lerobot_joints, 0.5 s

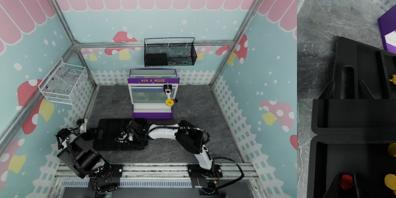R joints 66 122 81 -19 -14 -21, 172 171 25, -2 55 -84, 100 1 -2, 21. L joints 54 77 32 -29 50 34, 238 415 70, 74 -29 -61, 3 -89 46, 37. Camera -126 37 881, 62 1 -78, 0 -100 -1
{"right_j1.pos": 65.7, "right_j2.pos": 121.6, "right_j3.pos": 81.2, "right_j4.pos": -19.3, "right_j5.pos": -14.2, "right_j6.pos": -21.0, "right_grip.pos": 23, "left_j1.pos": 54.0, "left_j2.pos": 76.9, "left_j3.pos": 32.3, "left_j4.pos": -29.0, "left_j5.pos": 50.3, "left_j6.pos": 33.8, "left_grip.pos": 40}

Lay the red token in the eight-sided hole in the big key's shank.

{"right_j1.pos": 61.8, "right_j2.pos": 99.5, "right_j3.pos": 76.2, "right_j4.pos": -26.4, "right_j5.pos": -7.7, "right_j6.pos": -14.0, "right_grip.pos": 17, "left_j1.pos": 54.0, "left_j2.pos": 76.8, "left_j3.pos": 32.3, "left_j4.pos": -29.0, "left_j5.pos": 50.3, "left_j6.pos": 33.8, "left_grip.pos": 39}
